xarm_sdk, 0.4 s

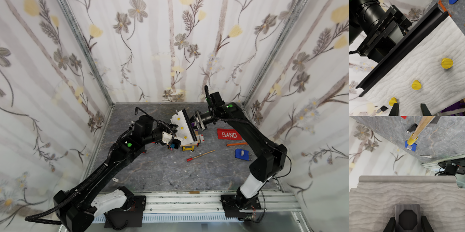R 300 -16 291, -7 85 -52, -83 -34 -44, 27. L 265 48 324, 52 -78 -35, -42 13 -90, 23. Camera -127 63 893, 64 -2 -77, -1 -100 1
right.set_servo_cartesian([300.3, -15.8, 291.0, -139.3, 47.0, -35.8])
right.set_gripper_position(243)
left.set_servo_cartesian([265.1, 48.1, 324.3, -111.3, -15.0, -140.5])
left.set_gripper_position(208)

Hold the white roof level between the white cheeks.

right.set_servo_cartesian([300.5, -15.9, 290.9, -139.4, 47.0, -36.0])
right.set_gripper_position(121)
left.set_servo_cartesian([261.1, 50.3, 316.3, -112.9, -15.1, -140.7])
left.set_gripper_position(198)
